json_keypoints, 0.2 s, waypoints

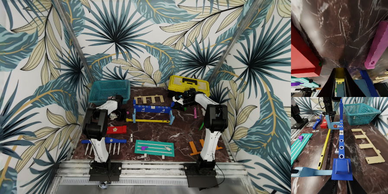R 418 -161 119, 4 86 -51, 100 -4 1, 18. L 342 219 33, 1 -25 -97, 100 -4 2, 20. Camera -114 68 893, 63 -1 -78, 0 -100 2
{"right": {"points": [413.7, -264.4, 179.9, 399.4, -160.3, 118.8, 437.3, -161.9, 119.0]}, "left": {"points": [340.6, 249.8, 149.0, 362.0, 218.6, 33.4, 322.4, 220.0, 32.5]}}

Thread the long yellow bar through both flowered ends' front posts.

{"right": {"points": [415.0, -264.7, 179.6, 408.6, -160.9, 118.9, 428.6, -161.6, 118.9]}, "left": {"points": [340.7, 238.2, 150.1, 352.0, 206.7, 34.4, 332.0, 207.3, 34.0]}}
